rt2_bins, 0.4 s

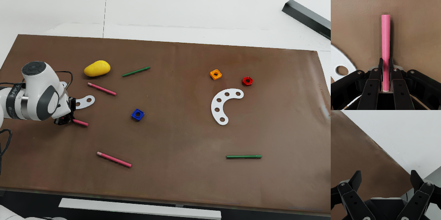R 328 -752 157, 0 0 -100, -72 -69 0, 87. L 447 416 17, -1 1 -100, -97 25 1, 11. Camera 14 -5 929, 48 2 -87, 6 -100 1

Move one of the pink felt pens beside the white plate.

0 128 128 128 128 128 128 1 128 128 128 128 128 128 254
